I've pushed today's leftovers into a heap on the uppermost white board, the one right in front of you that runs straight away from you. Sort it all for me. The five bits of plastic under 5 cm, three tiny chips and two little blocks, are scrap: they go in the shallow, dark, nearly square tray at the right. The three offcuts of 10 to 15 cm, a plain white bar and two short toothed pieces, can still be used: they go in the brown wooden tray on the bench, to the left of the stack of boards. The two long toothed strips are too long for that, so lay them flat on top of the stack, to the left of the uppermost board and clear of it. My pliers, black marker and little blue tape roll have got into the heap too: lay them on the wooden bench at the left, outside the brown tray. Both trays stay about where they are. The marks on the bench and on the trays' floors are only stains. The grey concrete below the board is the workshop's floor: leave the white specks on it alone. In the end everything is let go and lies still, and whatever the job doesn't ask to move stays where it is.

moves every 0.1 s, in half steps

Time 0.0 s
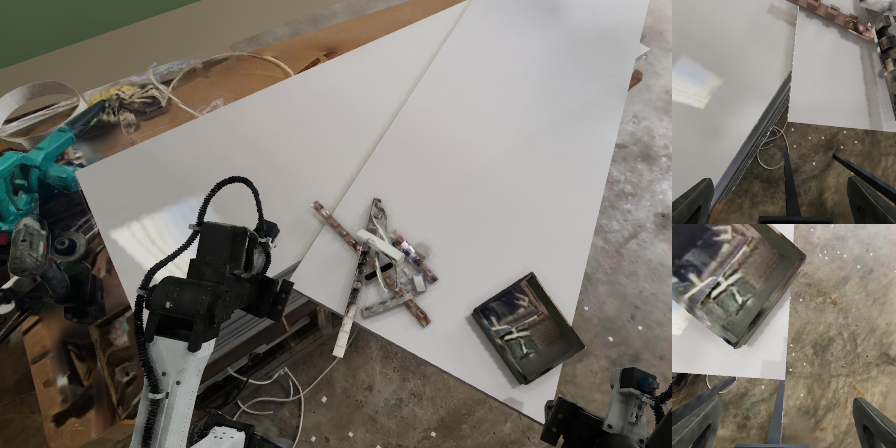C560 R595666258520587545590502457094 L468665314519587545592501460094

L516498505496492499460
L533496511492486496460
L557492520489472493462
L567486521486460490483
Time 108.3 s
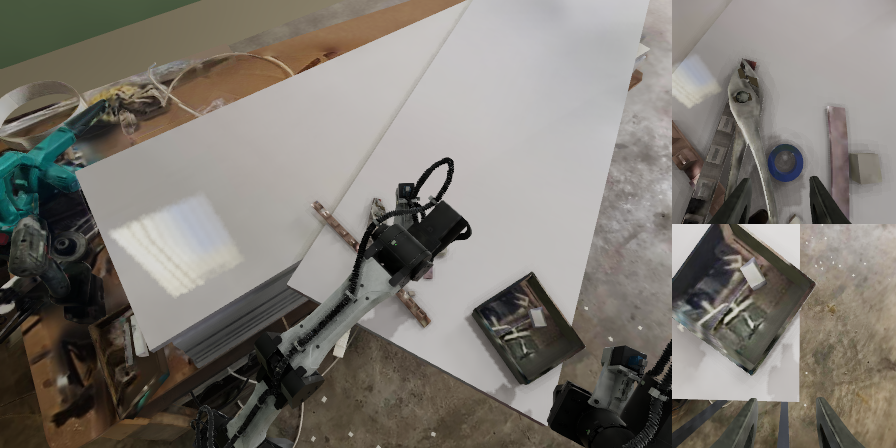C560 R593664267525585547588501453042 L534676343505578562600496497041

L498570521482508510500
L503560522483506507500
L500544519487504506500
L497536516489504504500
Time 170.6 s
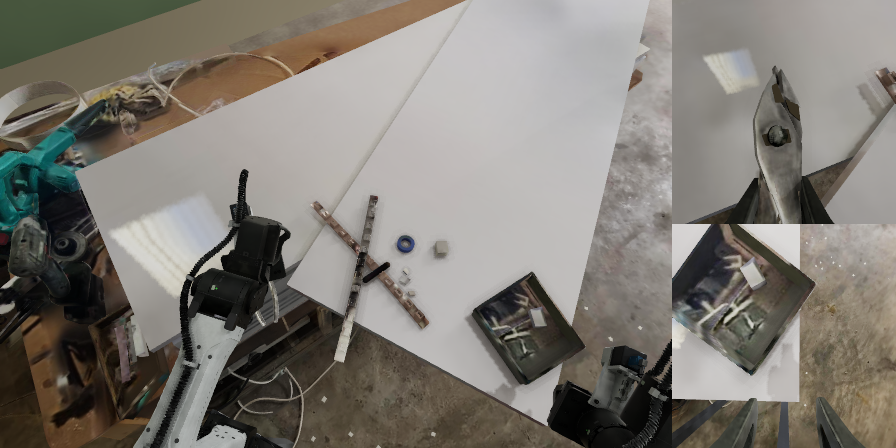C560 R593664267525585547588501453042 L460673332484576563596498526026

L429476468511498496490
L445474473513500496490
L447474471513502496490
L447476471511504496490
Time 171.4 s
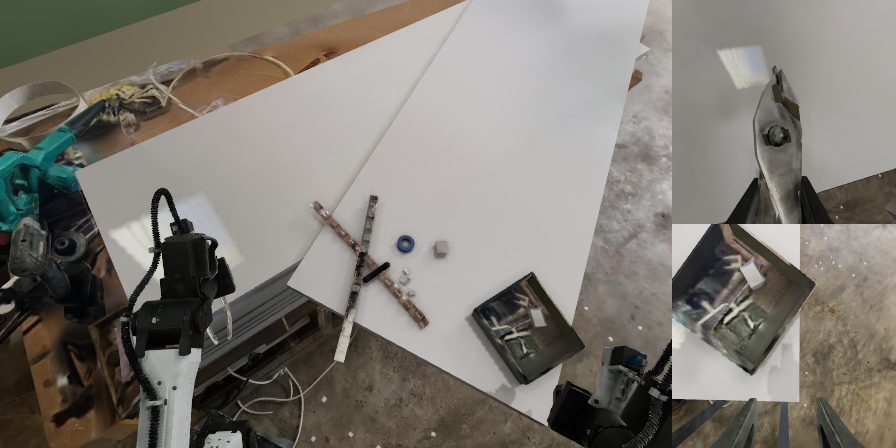C560 R593664267525585547588501453042 L437672323479577561594498535026

L444484467510502499490
L441482464511502501490
L445480465511506501490
L455482470511508501490
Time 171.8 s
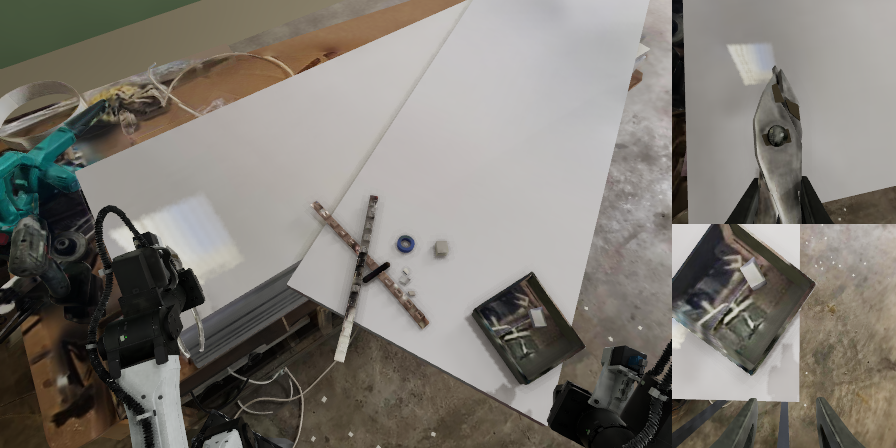C560 R593664267525585547588501453042 L423673316475577558591498541026

L453482471511508503490
L455482470511508503490
L458482473511508503490
L456482474511508503490
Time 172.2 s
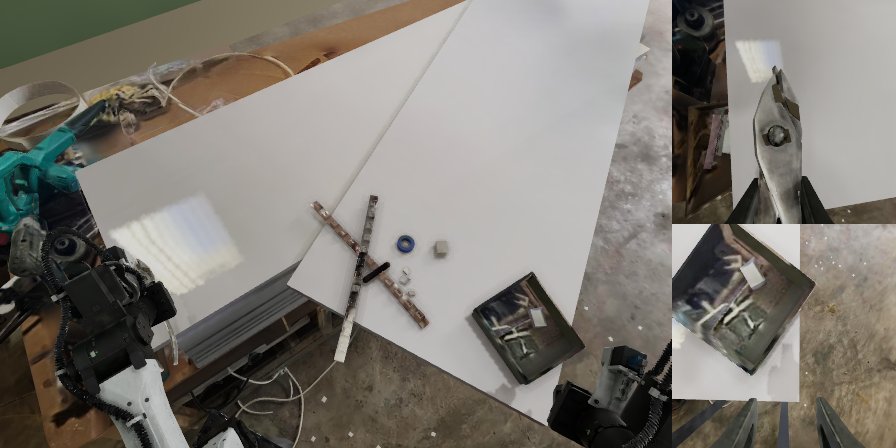C560 R593664267525585547588501453042 L412673310473578557589498545026

L454482475511510503490
L453482477511508503490
L450484480510510505490
L447480483512510505490
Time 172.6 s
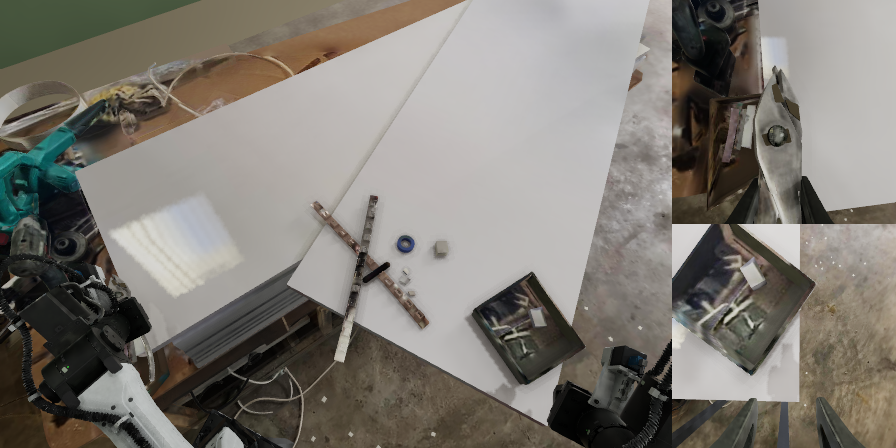C560 R593664267525585547588501453042 L402675303472579554587498549026

L439474479513508507490
L460468494513510508490
L459464496514512510490
L453464492514510510490
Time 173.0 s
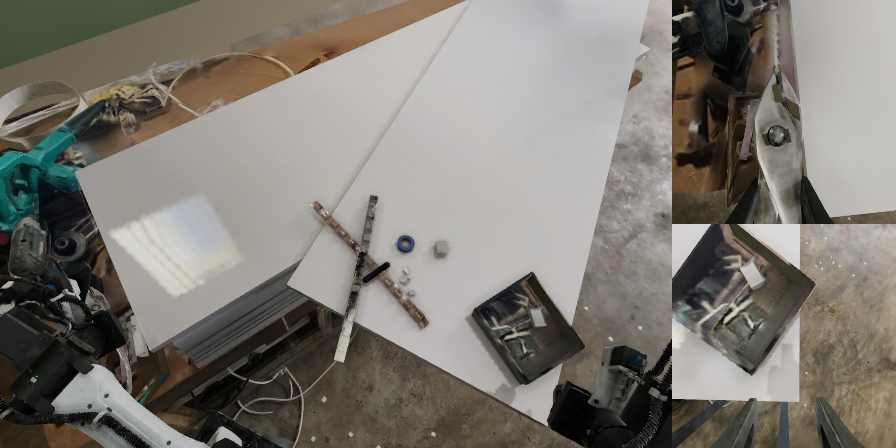C560 R593664267525585547588501453042 L392676298471580553586498550026

L436466482515506508490
L448470487513506508490
L451470490513510508490
L449468491513510508490
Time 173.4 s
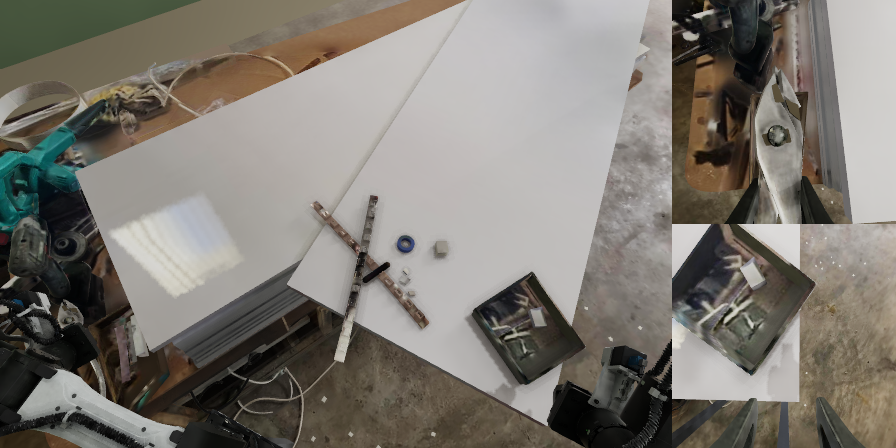C560 R593664267525585547588501453042 L381677292469580552585498553026

L434466483514506510490
L446468490511506509490
L449472491511508509490
L445472492511508509490
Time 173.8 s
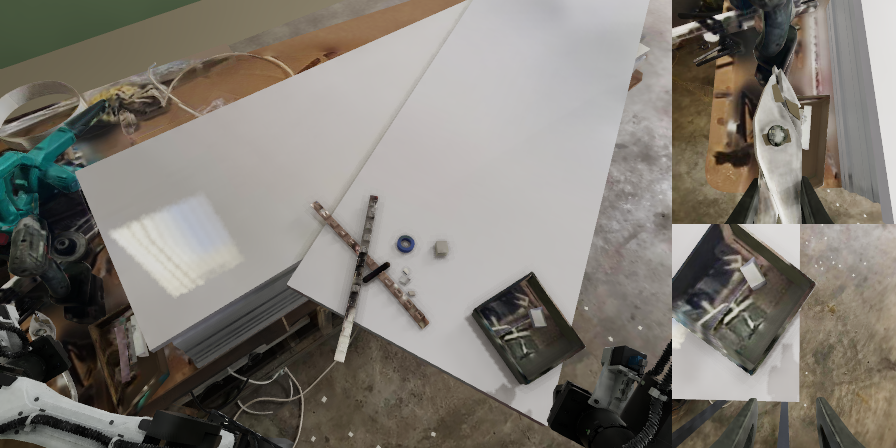C560 R593664267525585547588501453042 L371677287467580551583499555026

L432474484513504508490
L446476490511506509490
L448486500511506509490
L444492507511506509490
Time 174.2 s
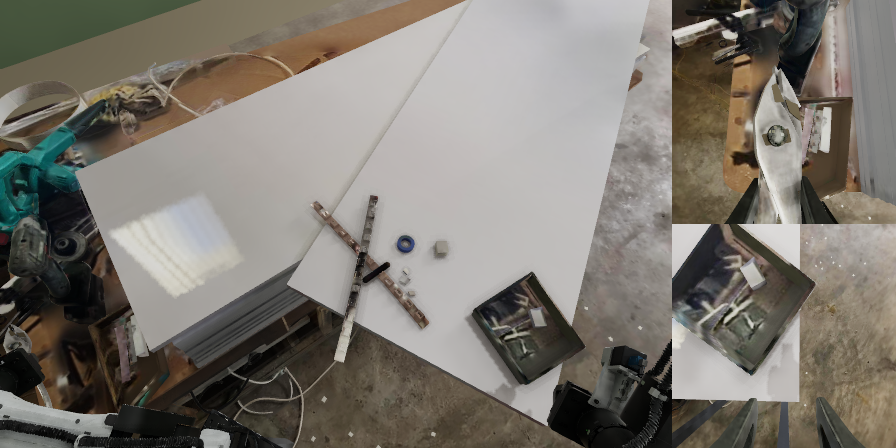C560 R593664267525585547588501453042 L361680282467581549582499557026

L427498508514504510490
L435492508512504513490
L435498518513504515490
L434502531514506519490
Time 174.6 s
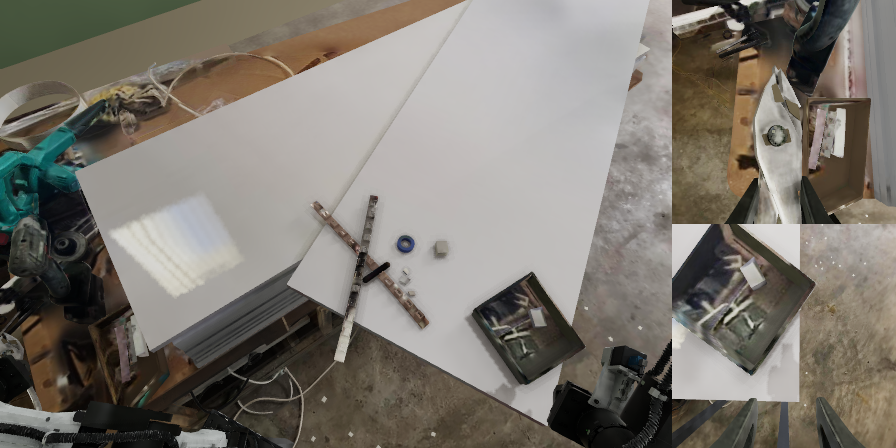C560 R593664267525585547588501453042 L353687280469582548581497558026

L424510539514506519490
L434506537514504519490
L438512543514504517490
L442516550514504517490
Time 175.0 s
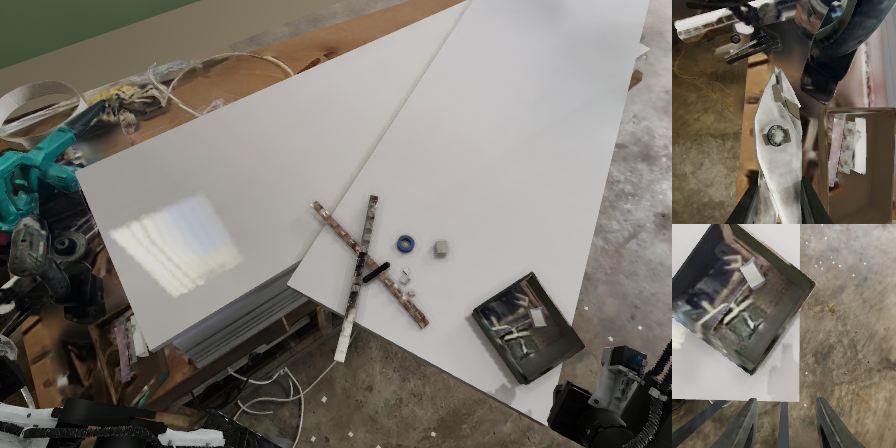C560 R593664267525585547588501453042 L344693282467581548581498558026

L443532558513504515490
L455532556512504511490
L455538556511502509490
L450540554510500512490
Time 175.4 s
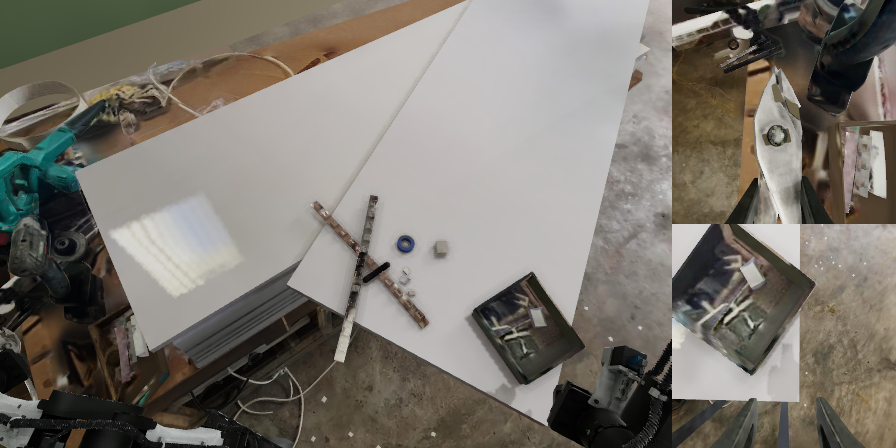C560 R593664267525585547588501453042 L338702287466580550582499557026

L443546558511498513490
L453536550510500512490
L450536554510500512490
L444532555511498513490
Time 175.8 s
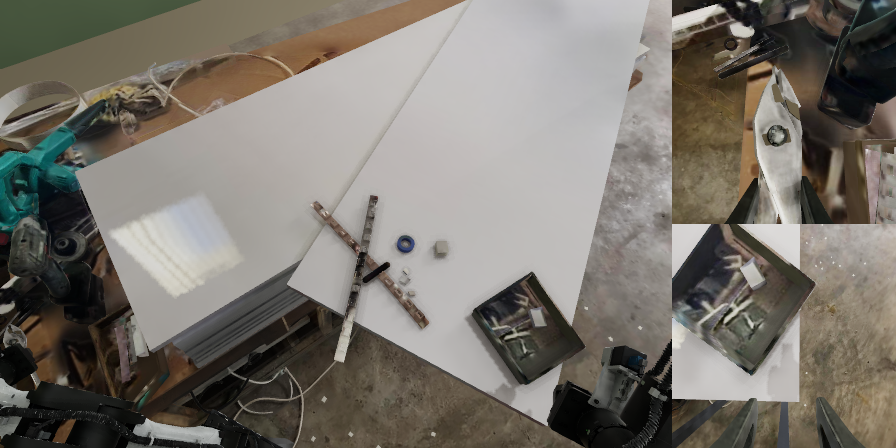C560 R593664267525585547588501453042 L333712291466580549582500557026

L435536560512498517490
L446516555512498517490
L456514545512500517490
L464514539512500517490
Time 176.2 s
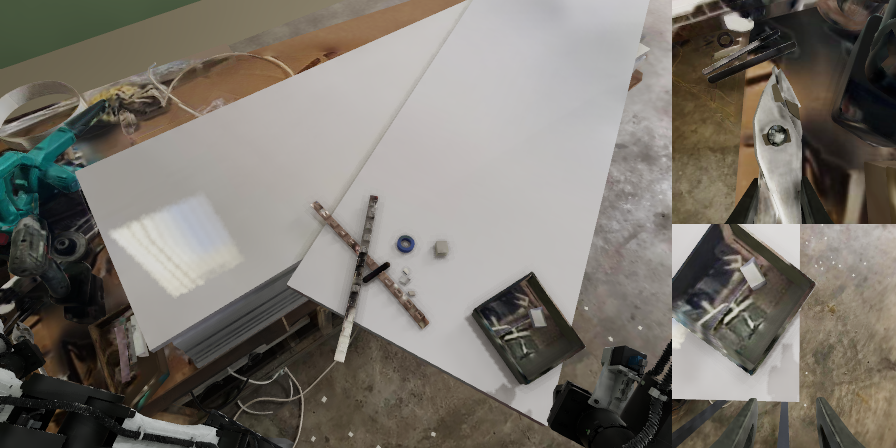C560 R593664267525585547588501453042 L328721295465580548582501558026

L466530538511500515490
L474554538511500509490
L484564535511500507490
L489554531511500507490
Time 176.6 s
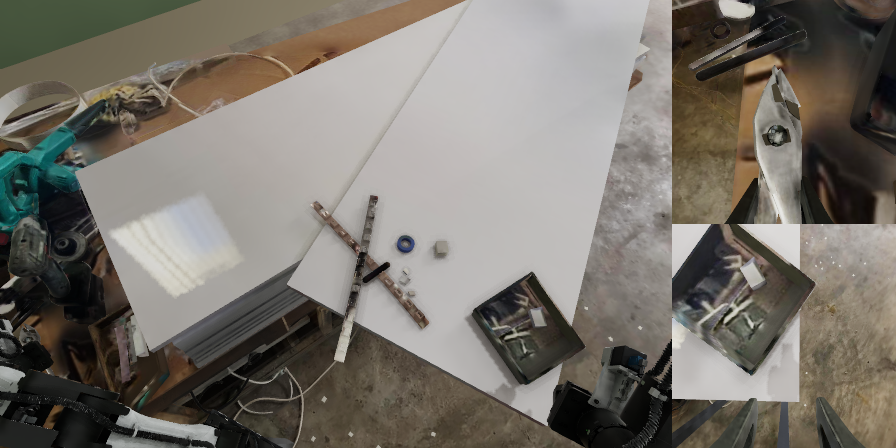C560 R593664267525585547588501453042 L326732296464580548581501558026

L488536529509500510490
L482518531511500513490
L482502531512502513490
L486502529512502511490
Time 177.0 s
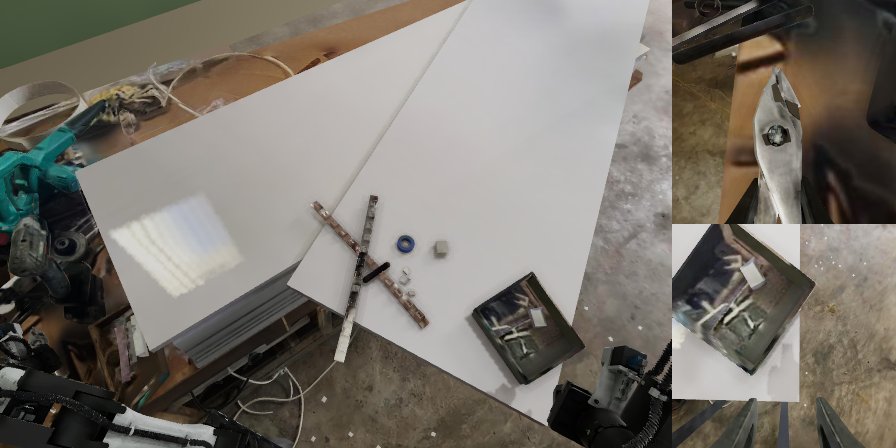C560 R593664267525585547588501453042 L325738297463580548581502559026

L488504529511502509490
L493506530511502509490
L494508527511502507490
L494506527511502507490
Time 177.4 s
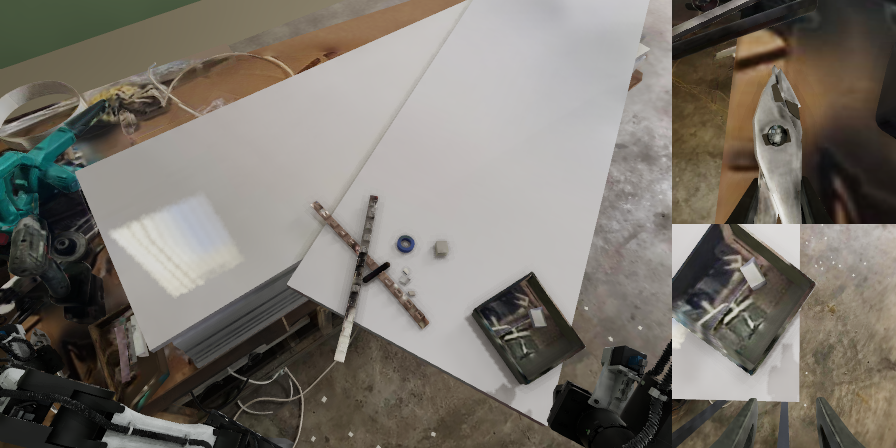C560 R593664267525585547588501453042 L325741297462579548581503559026

L496504526511504503490
L499502523513506500490
L499498523513506500524
L499492523511506503524
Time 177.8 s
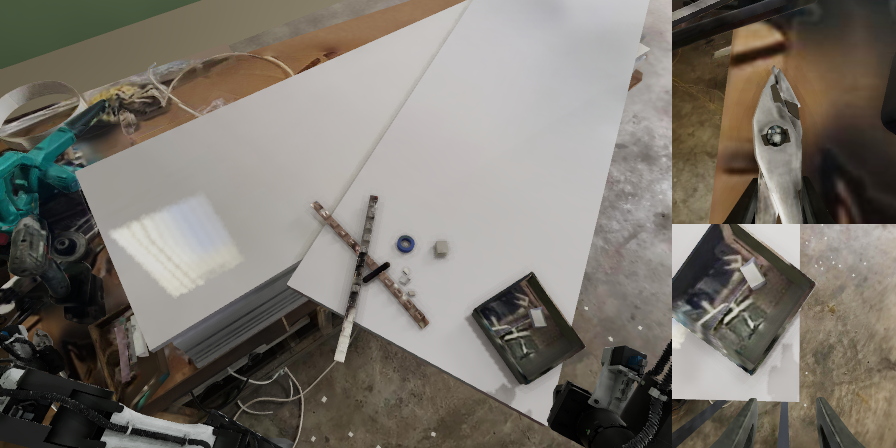C560 R593664267525585547588501453042 L325742297463579549581502559038

L499492523511504503521
L498492521511504503500
L498492521511504501500
L500494521511504501500
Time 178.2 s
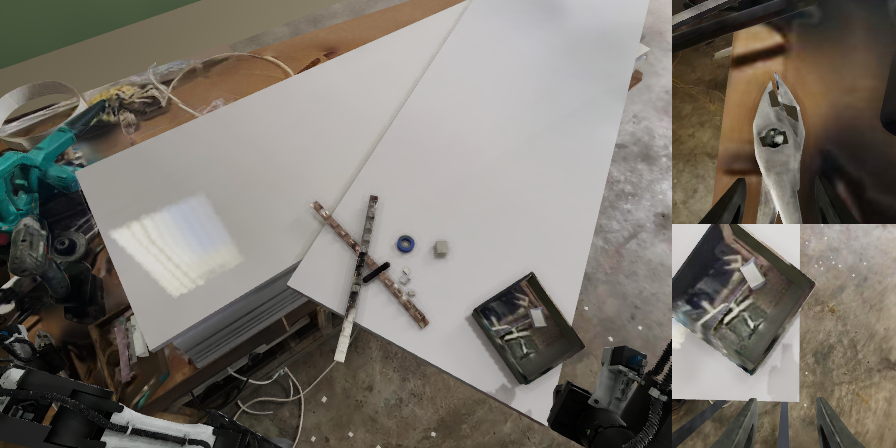C560 R593664267525585547588501453042 L325742297463579549581502558049

L500494521511504501500
L500494521511504501500
L500494521511504501500
L500494521511504501500
L500494519509504501500
L500498515506502500500
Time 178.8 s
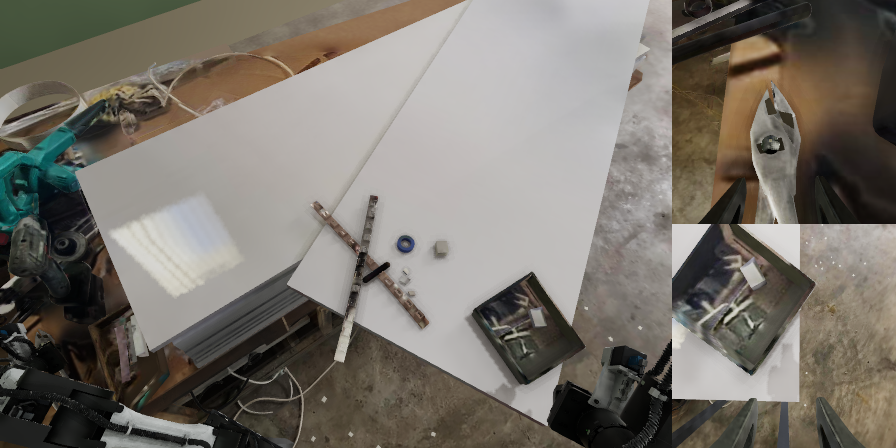C560 R593664267525585547588501453042 L325741298463577552582501557049

L501500510
L501502510
L500502508
L502504508
L500502508
L502504508
L502504508
L502504508
L502504508
L502504508
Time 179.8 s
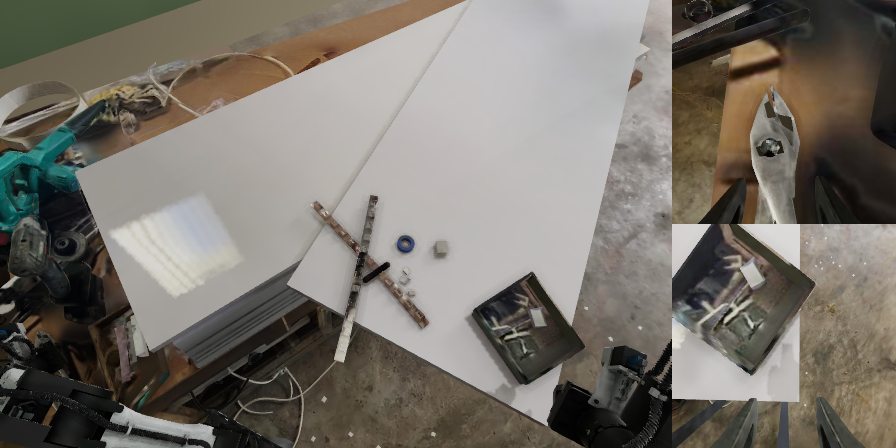C560 R593664267525585547588501453042 L324741299463576553582501557049

L502504508
L502502506
L502502506
L501500504
L501500504
L501500504
L501500504
L501500504
L501500504
hold
